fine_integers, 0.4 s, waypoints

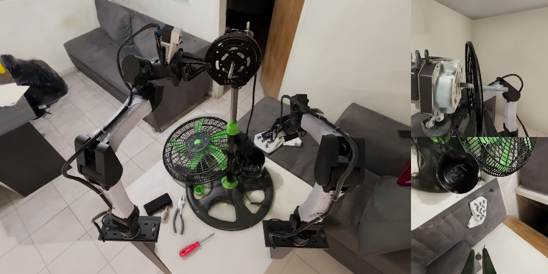R 403 -282 439, 45 19 -87, 78 38 49, 7. L 280 23 860, -19 -95 23, -98 19 0, 6. Camera -247 -6 1200, 63 5 -78, 4 -100 -3
40285,-28204,43942,14897,23535,6010,679,28032,2295,85958,9107,-11048,11534,581

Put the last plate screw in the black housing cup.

41963,-28224,37131,15429,23993,6144,0,23373,2675,85927,8612,-12106,11211,78
